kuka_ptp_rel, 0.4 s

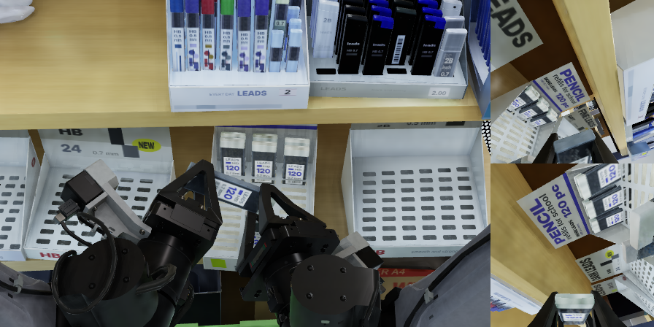R joints 84 91 23 67 69 116, 186 -21 165, 97 26 -3, -13 40 -91, 33. L joints -82 82 17 71 -64 -61, 197 50 195, 95 -29 6, -17 -37 91, 32. Camera -251 9 717, 67 -1 -74, -1 -100 1

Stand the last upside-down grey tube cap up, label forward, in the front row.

R: PTP_REL {A1 -0.08, A2 0.29, A3 -0.02, A4 -0.08, A5 0.00, A6 0.22}
R: GRIP(27.1)
L: PTP_REL {A1 0.06, A2 0.03, A3 0.14, A4 0.02, A5 0.00, A6 -0.13}
L: GRIP(27.5)
